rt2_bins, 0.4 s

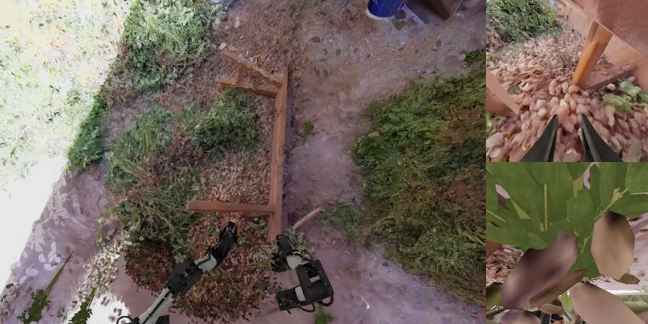R 173 -266 81, 1 42 -91, -100 3 0, 31. L 407 -109 62, 79 -45 -42, -50 -87 0, 32. Camera 70 -101 1520, 44 -8 -89, -18 -98 0

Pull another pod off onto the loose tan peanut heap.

0 128 128 128 128 128 128 255 106 138 148 142 138 89 170
